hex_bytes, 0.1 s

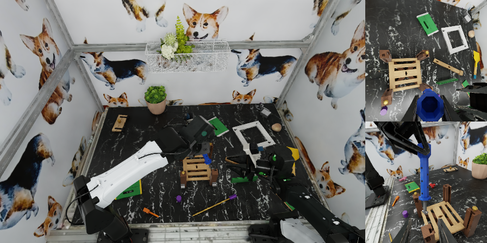R 177 673 355, -97 9 24, 25 14 96, 36. L 58 602 391, 33 77 54, 93 -37 -5, 28. Camera 891, -1 76 64, 100 1 0

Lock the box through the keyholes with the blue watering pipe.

7FD8068008008008009CA7F181D82B7B17F57FCFFA
